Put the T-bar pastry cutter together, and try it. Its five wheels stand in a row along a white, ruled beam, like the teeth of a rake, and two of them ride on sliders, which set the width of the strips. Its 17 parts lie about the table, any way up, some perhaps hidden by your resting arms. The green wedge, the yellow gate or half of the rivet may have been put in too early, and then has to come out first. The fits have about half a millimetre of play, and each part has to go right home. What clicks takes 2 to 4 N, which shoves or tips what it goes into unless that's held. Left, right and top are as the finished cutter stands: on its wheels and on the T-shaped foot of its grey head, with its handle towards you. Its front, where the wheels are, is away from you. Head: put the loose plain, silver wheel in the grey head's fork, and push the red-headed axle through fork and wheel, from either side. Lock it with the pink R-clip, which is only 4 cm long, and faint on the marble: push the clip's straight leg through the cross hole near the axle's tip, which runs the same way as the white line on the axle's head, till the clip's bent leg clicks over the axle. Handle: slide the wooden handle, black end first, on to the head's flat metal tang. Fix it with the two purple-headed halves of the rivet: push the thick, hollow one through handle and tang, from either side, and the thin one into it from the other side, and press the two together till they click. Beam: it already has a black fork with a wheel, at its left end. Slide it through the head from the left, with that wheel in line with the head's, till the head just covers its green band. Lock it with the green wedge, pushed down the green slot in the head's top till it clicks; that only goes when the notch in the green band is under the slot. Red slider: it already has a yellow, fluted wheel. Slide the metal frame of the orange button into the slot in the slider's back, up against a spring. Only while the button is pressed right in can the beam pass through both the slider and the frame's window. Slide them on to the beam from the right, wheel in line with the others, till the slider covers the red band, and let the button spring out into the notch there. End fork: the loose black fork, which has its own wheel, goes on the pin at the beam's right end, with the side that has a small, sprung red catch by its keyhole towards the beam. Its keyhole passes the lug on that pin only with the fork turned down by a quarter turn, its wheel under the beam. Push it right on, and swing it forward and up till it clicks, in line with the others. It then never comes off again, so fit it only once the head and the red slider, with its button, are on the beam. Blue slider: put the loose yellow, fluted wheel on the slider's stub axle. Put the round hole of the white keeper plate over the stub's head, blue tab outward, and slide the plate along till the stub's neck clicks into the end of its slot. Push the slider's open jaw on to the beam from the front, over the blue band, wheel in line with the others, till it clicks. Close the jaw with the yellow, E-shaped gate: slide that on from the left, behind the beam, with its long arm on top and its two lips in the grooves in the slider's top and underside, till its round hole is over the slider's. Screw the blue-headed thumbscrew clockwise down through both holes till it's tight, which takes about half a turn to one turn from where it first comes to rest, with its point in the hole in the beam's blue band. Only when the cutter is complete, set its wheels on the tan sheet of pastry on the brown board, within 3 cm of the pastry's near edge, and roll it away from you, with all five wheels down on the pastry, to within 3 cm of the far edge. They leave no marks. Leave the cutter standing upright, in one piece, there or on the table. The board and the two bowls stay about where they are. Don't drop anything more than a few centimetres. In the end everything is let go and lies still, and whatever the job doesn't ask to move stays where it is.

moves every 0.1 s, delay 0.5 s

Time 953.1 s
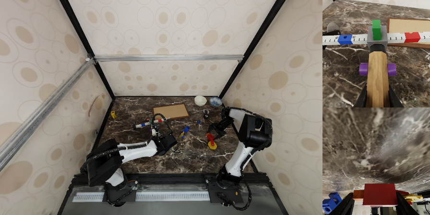C551 R597691334460589478544497410058 L489676331474558577595503529028

R501496501
R502497501
R502497502
R501497502
